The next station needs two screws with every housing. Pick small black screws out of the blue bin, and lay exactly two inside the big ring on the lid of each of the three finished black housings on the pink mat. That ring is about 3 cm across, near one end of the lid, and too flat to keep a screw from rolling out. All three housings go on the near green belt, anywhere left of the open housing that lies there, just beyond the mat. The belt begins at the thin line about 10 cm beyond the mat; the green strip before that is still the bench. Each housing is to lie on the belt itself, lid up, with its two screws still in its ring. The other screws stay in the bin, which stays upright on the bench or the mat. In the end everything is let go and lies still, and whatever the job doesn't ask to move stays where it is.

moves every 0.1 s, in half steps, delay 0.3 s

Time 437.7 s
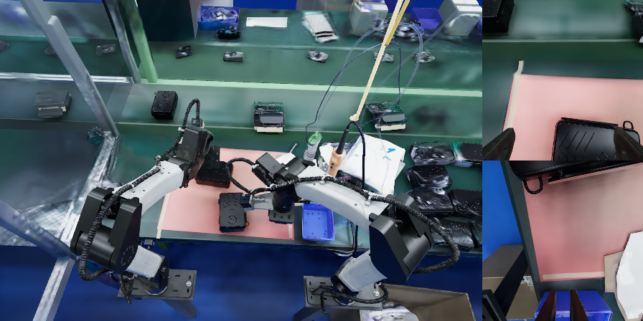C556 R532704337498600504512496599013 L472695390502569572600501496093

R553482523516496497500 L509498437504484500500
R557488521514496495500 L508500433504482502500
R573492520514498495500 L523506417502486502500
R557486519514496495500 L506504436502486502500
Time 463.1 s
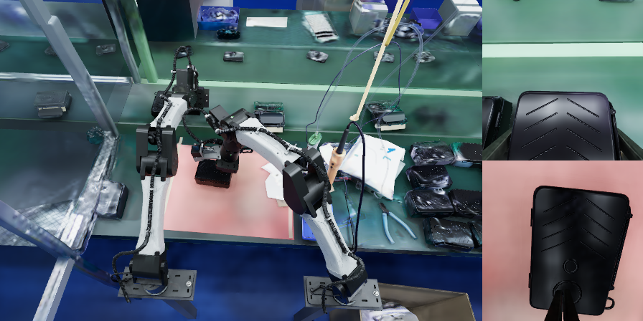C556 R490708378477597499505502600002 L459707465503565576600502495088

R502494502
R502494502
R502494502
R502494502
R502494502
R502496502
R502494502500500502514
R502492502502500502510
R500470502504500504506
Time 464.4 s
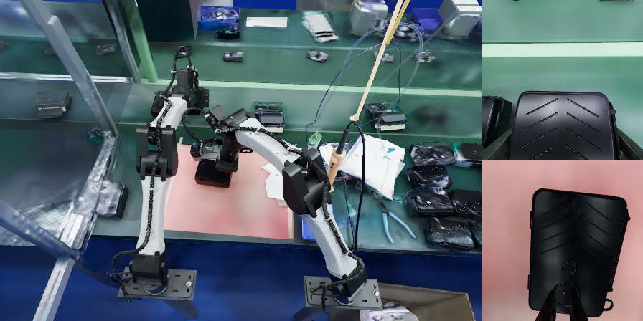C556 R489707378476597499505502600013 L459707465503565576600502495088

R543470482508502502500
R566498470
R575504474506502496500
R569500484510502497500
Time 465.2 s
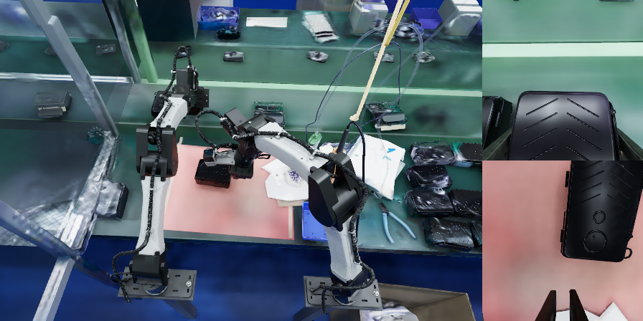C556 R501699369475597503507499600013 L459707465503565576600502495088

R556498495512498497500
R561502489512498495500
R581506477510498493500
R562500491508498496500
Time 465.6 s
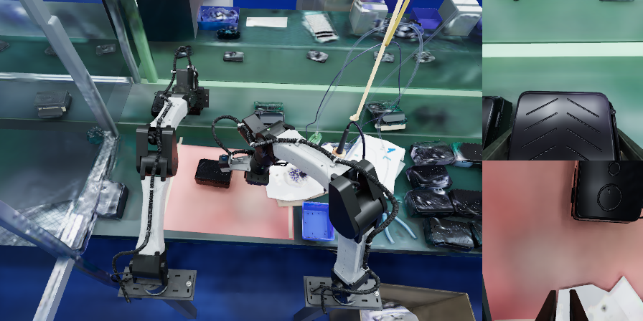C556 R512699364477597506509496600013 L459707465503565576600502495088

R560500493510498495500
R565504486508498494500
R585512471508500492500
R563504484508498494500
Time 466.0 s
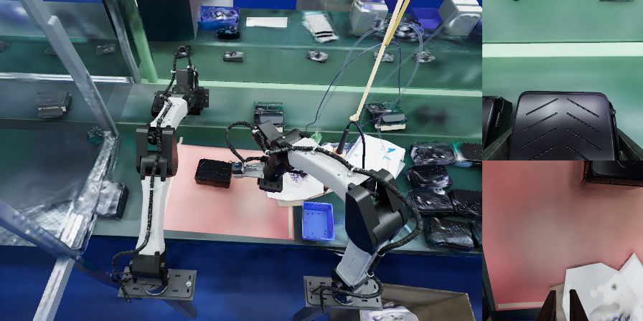C556 R522699360479597508510494599013 L459707465503565576600502495088

R561502485508498494500
R565506482508496494500
R584514469506498492500
R565508480506498494500
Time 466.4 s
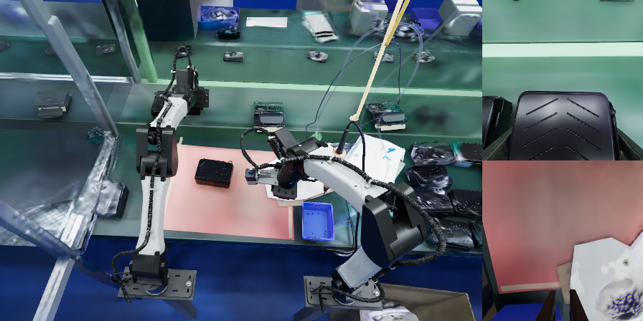C556 R532700355481598510511492599013 L459707465503565576600502495088

R561508485506496494500 L500514500
R567514482504496492500 L500530498
R585522475501498490500 L502542498
R565514482504496492500 L502542498
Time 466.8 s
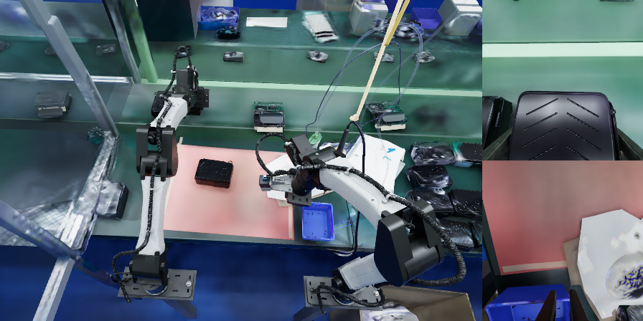C556 R542701350483598512512490599013 L459707465503565576600502495088

R555514489504494492500 L500536500
R550518491502494492500 L500524504
R554522493502496492500 L500516506
R548520495502496494500 L500516504
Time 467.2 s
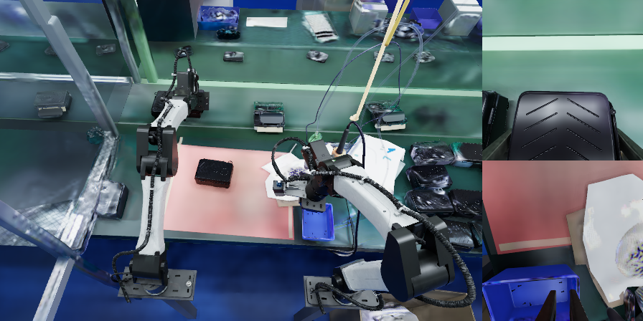C556 R552703347486598514514488598013 L458711464503566575600502495088

R540514498504494494500 L500516504
R532512500504494494500 L500518502
R528512500504494496500 L500518502
R526512501502496496500 L500518502
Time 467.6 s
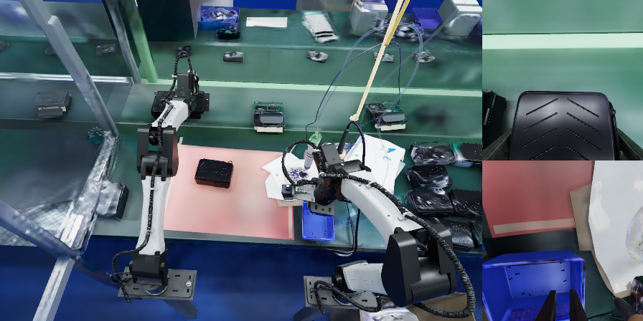C556 R559705345488598513514488598013 L458712465503566575600502495088

R522510499502496496500 L500518500
R520508499502496496500 L500522500
R522510499502496496500 L500528500
R522510499 L500526500
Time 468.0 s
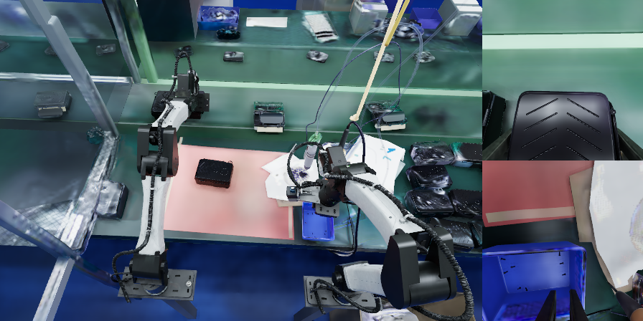C556 R562706345488598514514487598013 L458712465503566575600502495088

R518510499 L500522500
R512506499 L500518500
R510506499 L500514502
R510504499 L500514502
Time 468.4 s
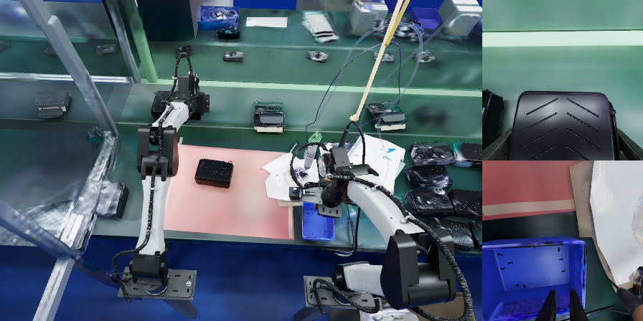C556 R564707345489598515514487598013 L458714465503566575600502495088

R508504500 L500514502
R508504500 L500514500
R506504500 L500510500
R504502500 L500508500
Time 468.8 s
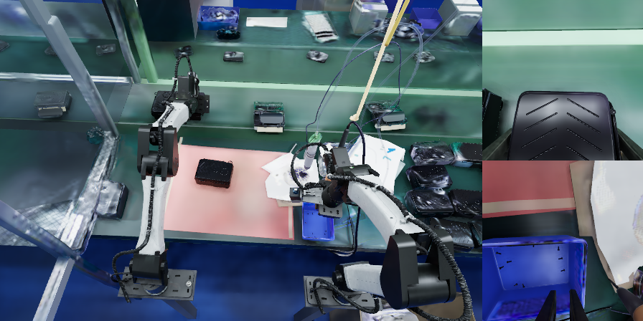C556 R564707345489598515513486598013 L458714465503565576600502495088

L500506500
L500506500
L500506500
L500506500
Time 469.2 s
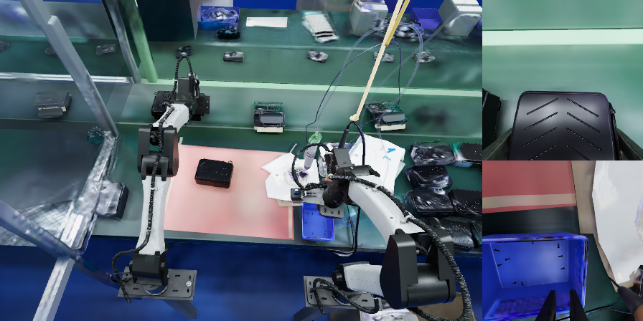C556 R565708345490598515512486598013 L459715465503565576600502495088

L500504500
L500506500
L500506500
L500506498
L500506498
L502504498
L502504500500500498514
L500504498500500498506
L500504498498500500505
L502508494
L502508492492500500500
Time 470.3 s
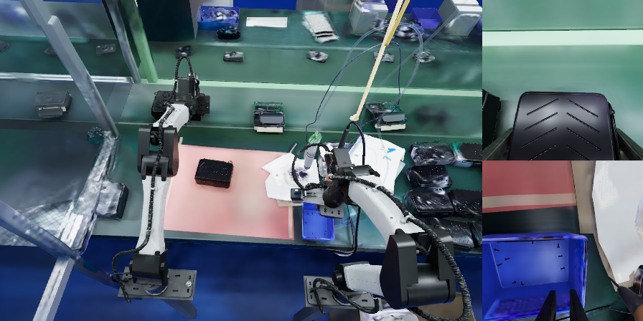C556 R565708345490598515512486598013 L459715465503565576600502495089

L500508492494500500500
R492512500 L500492494496500500500
R486522503 L500474496498500500500
R482532503 L500456496502500500500
R476536505 L500436498506500500500
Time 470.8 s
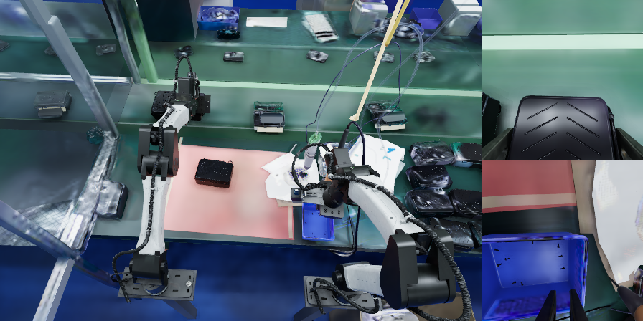C556 R565708345490598515512486598013 L459715466503563578600502495093

R474540507 L500416498510500499500
R474542509 L500398500512500499500
R474542509 L500398492512500499500
R474542509 L499398484510500499500
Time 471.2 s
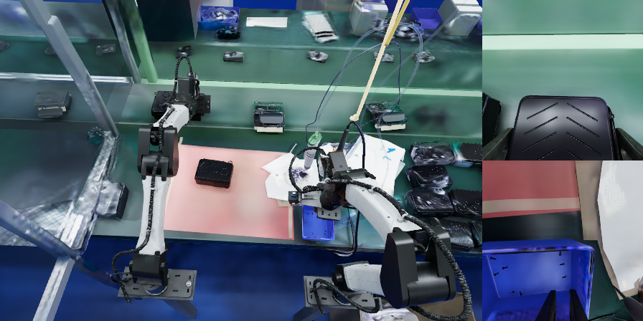C556 R563712345490598516511486598013 L459715466503563578600502495093

R480530509 L499396476510500499500
R488520509 L497396474512500499500
R492510506 L496398470512500499500
R494510502 L498400470512500499500
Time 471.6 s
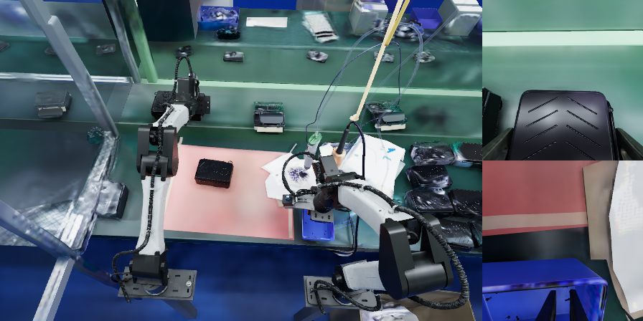C556 R560717345490598515511486598013 L458714464503564577600502495093

R496510498 L498398470514500499500
R496510496 L498396468514500499500
R496510496 L498394466516500499500
R498506496 L498394470518500497500
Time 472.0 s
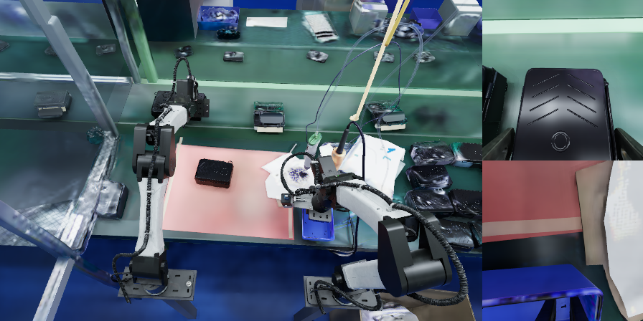C556 R560718347490598517512484598013 L458714458503568574600502495093

L499396482518500497500
R500502500 L499398490520500499500
R500504500 L502402492520500499500
R500506500 L499406488518500497500
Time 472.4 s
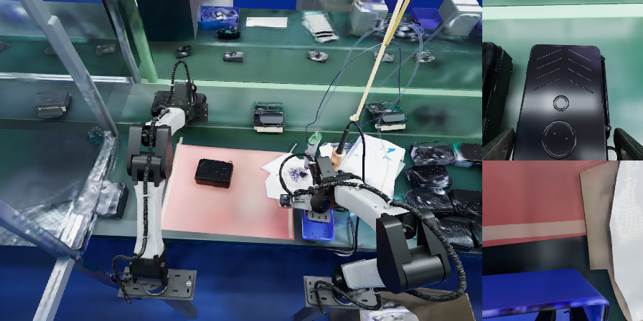C556 R559719346490598515512486598013 L457712450502570571600502495093

R500506500 L499404490518500497500
R500504500 L500404496520500499500
R500508500 L502404494520500499500
R500512500 L502408494520500499500
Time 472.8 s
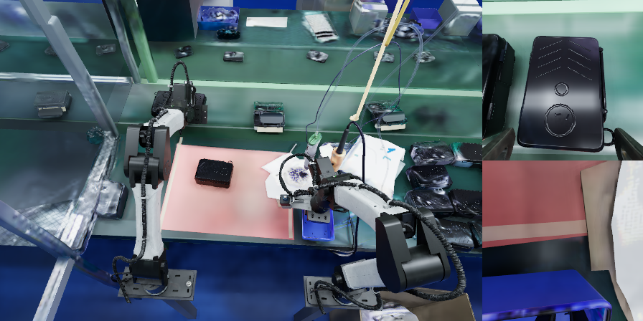C556 R559720346490598515513486598013 L457711447502571570600502495093

R500512500 L500408496520500497500
R500508502 L500406504520500497500
R498508502 L502406508522500499500
R498508502 L503408510522500499500
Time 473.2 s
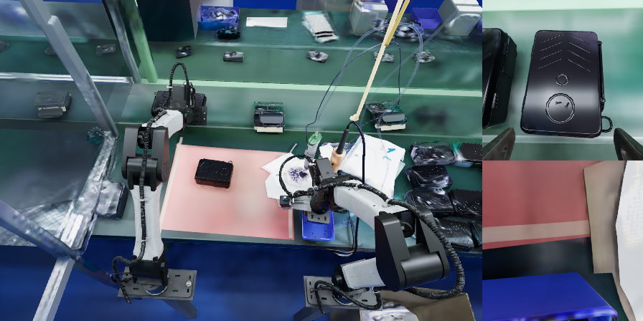C556 R559721346490598515513486598013 L457711444502572569600502495093

R498508502 L503408510522500497500
R498508502 L503408510522500497500
R500508502 L503408510520500497500
R498508502 L503414510520500499500
R498508500 L503432510516500499500
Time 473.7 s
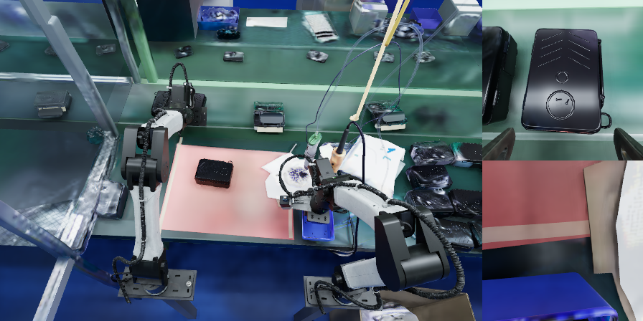C556 R559721346490598515513486598013 L457710444502572570600502495093

R500508500 L500460506510500499500
R500508502 L500492502
R500508502 L500508500
R498508500 L500510498
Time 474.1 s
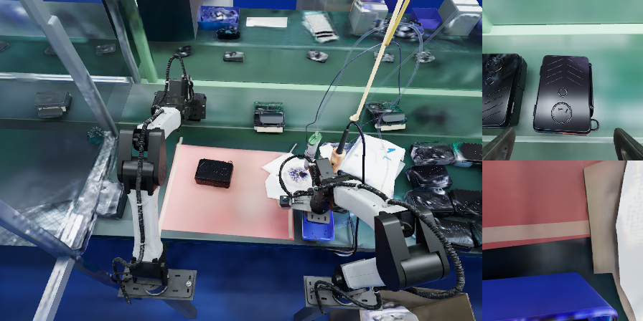C556 R559721346490598515513486598013 L457700445503566575600502495093

R498508500 L500510498
R500508500 L500510498
R500508500 L500510498
R498508500 L500510498
R498508502 L500510498
R500508500 L500508498
R500508502 L500508498
R498508500500498500495 L500508498
R498508500500498500495 L500508498
R500508502500498500494 L500508498
R500506502500500500495 L500508498
R500506502 L500508498
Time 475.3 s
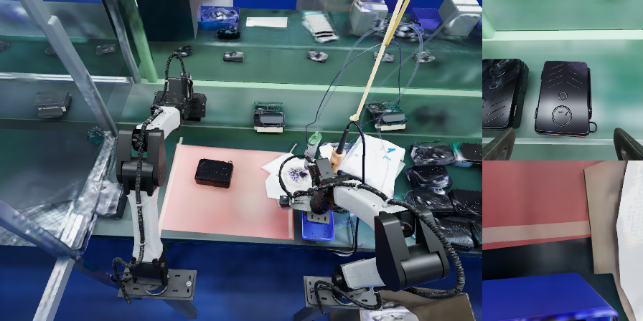C556 R559721346490598515512486598008 L457698445503564577600502495093

R500506502 L500508498
R500506502 L500508498
R500506502500500500504 L500508498
R500506502 L500508498
R500506502 L500508498
R500506502 L500508498
R500506502 L500508498
R500506502 L500508498
R500506502 L500506500
R500506502 L500506500
R500506502 L500506500
R500506502 L500504500
R500506502 L500504500
R500506502 L500504500
R500506502
R500506502
R500506502
R500506502
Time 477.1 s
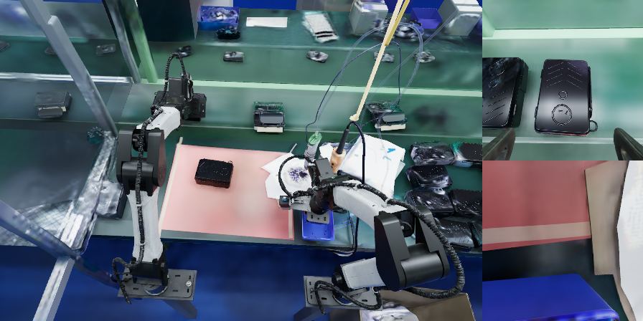C556 R559721346490598515512486598002 L457698445503565576600502495093

R500506502
R500506502
R500488502
R500472502
R500452500
R498432502
R496408498
R493394488
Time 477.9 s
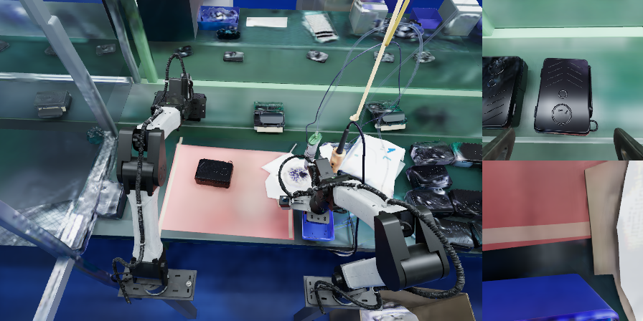C556 R559721346491598515512486598002 L457699445503565576600502495093

R495418482
R501450478
R507476478494500498500
R505480484
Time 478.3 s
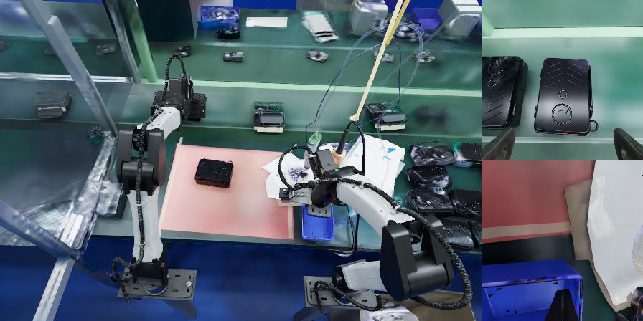C556 R558710348490598518512483598002 L457699445503565576600502495093

R503478490
R504478494
R502478498
R500482502
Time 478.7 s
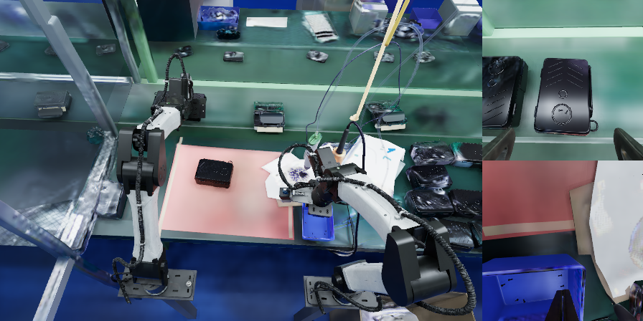C556 R558708346490598515512486598002 L457699445503565576600502495093

R500490500
hold
hold
hold
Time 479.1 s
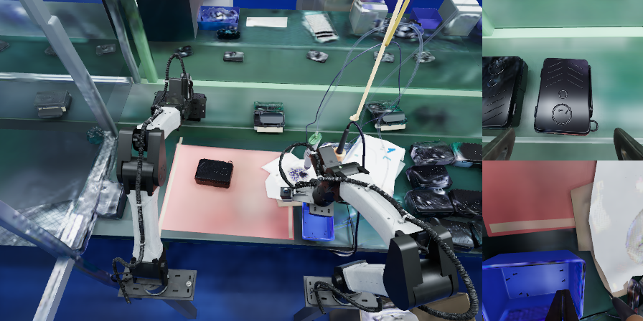C556 R558705345490598516512485598002 L457699445503565576600502495093

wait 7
R494480502
R486462501
R458462496498498502500
R433478486492500504500
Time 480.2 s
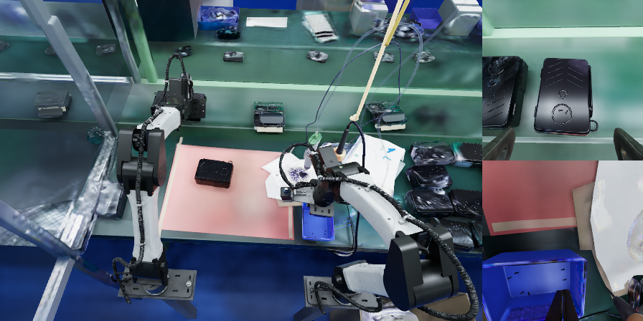C556 R558705345490598515512486598002 L457699445503565576600502495093

R439498479488502503500
R437510485486506503500
R432516496484508503500
R418514503486506503500
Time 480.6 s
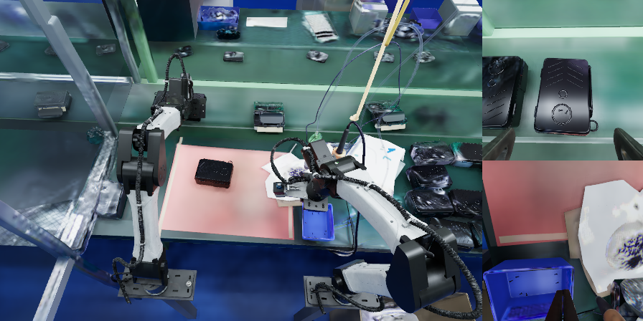C556 R552698347488597519508482598002 L457699445503565576600502495093

R415512515486506505500
R417512525488506505500
R418512533488506505500
R420512541488504507500
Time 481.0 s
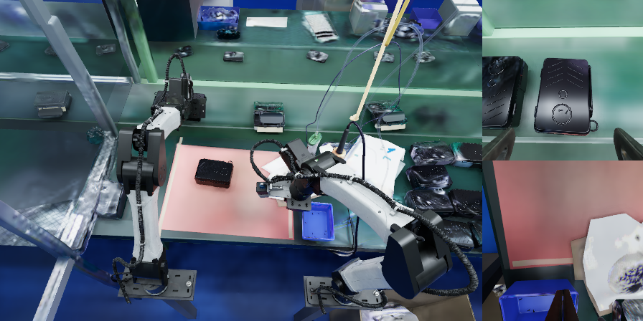C556 R538698346486598514506486599002 L457699445503565576600502495093

R422514546486504507500
R425514550484502509500
R427518548482500507500
R430520544482498507500
